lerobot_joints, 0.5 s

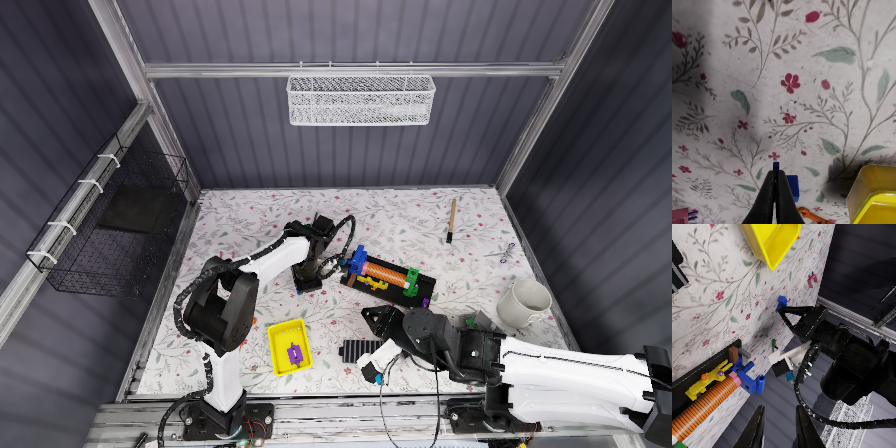R joints 68 57 33 -5 20 -102, 176 -20 180, 62 63 -47, 5 57 82, 25. L joints -31 109 81 -61 -7 44, 317 139 65, 8 10 -99, -96 -25 -11, 4. Camera -123 62 872, 63 -1 -78, -2 -100 0
{"right_j1.pos": 67.6, "right_j2.pos": 57.0, "right_j3.pos": 32.9, "right_j4.pos": -5.0, "right_j5.pos": 19.9, "right_j6.pos": -101.6, "right_grip.pos": 27, "left_j1.pos": -30.8, "left_j2.pos": 108.6, "left_j3.pos": 81.5, "left_j4.pos": -61.1, "left_j5.pos": -6.7, "left_j6.pos": 44.1, "left_grip.pos": 4}

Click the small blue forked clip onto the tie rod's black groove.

{"right_j1.pos": 67.6, "right_j2.pos": 56.9, "right_j3.pos": 32.9, "right_j4.pos": -5.0, "right_j5.pos": 19.8, "right_j6.pos": -101.6, "right_grip.pos": 25, "left_j1.pos": -30.6, "left_j2.pos": 103.9, "left_j3.pos": 82.8, "left_j4.pos": -64.3, "left_j5.pos": 7.1, "left_j6.pos": 19.6, "left_grip.pos": 0}
